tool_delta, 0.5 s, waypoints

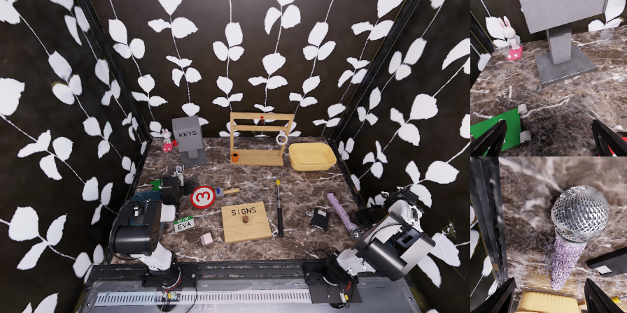R 542 794 335, -5 94 33, -96 5 -29, 70. L -252 791 523, -8 42 91, 99 17 1, 94. Camera 873, 1 77 64, 100 -1 0

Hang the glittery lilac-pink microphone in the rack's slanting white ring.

R506510501496502502501
